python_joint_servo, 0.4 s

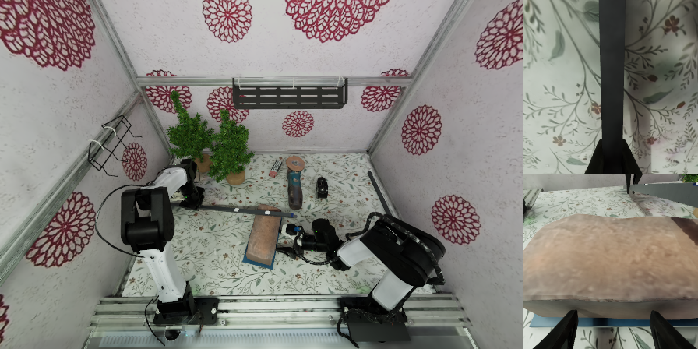R joints 37 103 20 54 -35 -16, 222 -15 49, 22 89 -39, 97 -25 -1, 69. L joints 5 116 83 -57 0 -72, 374 340 47, 2 1 -100, 97 -24 1, 14. Camera -56 59 795, 63 0 -77, -1 -100 0
right.servo_j([0.644, 1.804, 0.342, 0.936, -0.606, -0.285])
right.gripper.move(0.069)
left.servo_j([0.095, 2.021, 1.449, -0.992, -0.007, -1.257])
left.gripper.move(0.014)

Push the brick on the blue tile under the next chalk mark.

right.servo_j([0.692, 1.847, 0.404, 0.936, -0.570, -0.264])
right.gripper.move(0.070)
left.servo_j([0.095, 2.021, 1.449, -0.994, -0.007, -1.257])
left.gripper.move(0.000)
